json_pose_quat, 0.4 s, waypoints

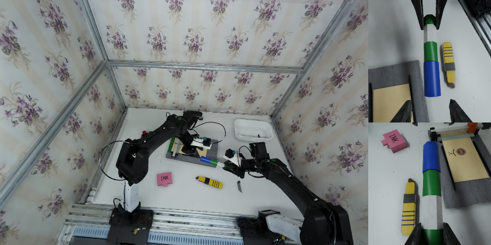R 242 -139 135, 23 72 -66, 95 -30 0, 24. L 286 0 173, -20 -61 -76, -95 32 0, 46. Camera -127 58 889, 65 4 -76, 7 -100 1
{"right": {"position": [0.242, -0.139, 0.135], "rotation": [0.244, -0.735, -0.537, -0.334], "gripper": 0.024}, "left": {"position": [0.286, 0.000, 0.173], "rotation": [0.278, 0.548, -0.762, 0.203], "gripper": 0.046}}

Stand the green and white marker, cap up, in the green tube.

{"right": {"rotation": [0.244, -0.734, -0.537, -0.335], "gripper": 0.013}, "left": {"position": [0.300, 0.016, 0.179], "rotation": [0.376, 0.649, -0.611, 0.252]}}
